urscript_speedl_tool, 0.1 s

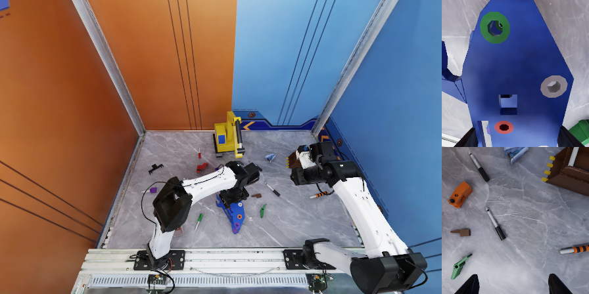R 328 657 398, -6 88 47, 99 0 14, 61. L 54 785 342, 0 100 0, 87 0 50, 70. Camera 874, 0 76 65, 100 0 0

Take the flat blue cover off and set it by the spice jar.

speedl(in_tool([0.000, 0.000, 0.000, 0.00, 0.00, 0.00]), a=5) # right
rq_move(92) # right
speedl(in_tool([-0.006, -0.058, -0.080, 0.11, -0.03, -0.04]), a=5) # left
rq_move(176) # left
